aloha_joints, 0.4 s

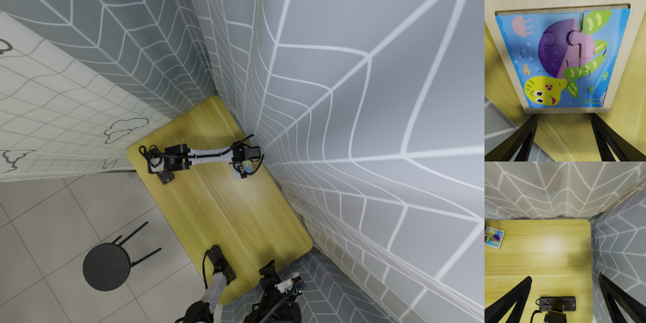R joints -12 78 100 -85 -5 -11, 272 -354 311, 47 -1 -88, -1 -100 1, 92. L joints -26 130 100 -61 0 83, 391 122 14, 1 1 -100, -95 32 -1, 73. Camera 368 55 1078, 2 3 -100, 84 -54 0
[-0.455, 2.261, 1.749, -1.061, -0.003, 1.442, 0.79, -0.218, 1.353, 1.743, -1.490, -0.085, -0.186, 1.00]

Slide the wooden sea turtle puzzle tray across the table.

[-0.577, 2.290, 1.796, -1.084, 0.011, 1.470, 0.78, -0.218, 1.353, 1.743, -1.490, -0.085, -0.186, 1.00]
